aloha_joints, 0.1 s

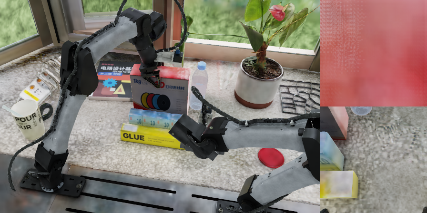R joints 69 66 35 -38 45 59, 192 -144 106, 75 -1 -66, 1 -100 2, 92. L joints -30 126 132 -84 18 58, 371 34 188, 2 -36 -93, -100 0 -2, 67. Camera -448 -105 833, 72 12 -68, 18 -98 2
[-0.528, 2.192, 2.302, -1.469, 0.309, 1.007, 0.72, 1.205, 1.143, 0.619, -0.665, 0.789, 1.029, 0.99]

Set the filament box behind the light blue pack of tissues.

[-0.525, 2.233, 2.248, -1.451, 0.305, 1.018, 0.51, 1.205, 1.143, 0.619, -0.665, 0.789, 1.029, 1.00]
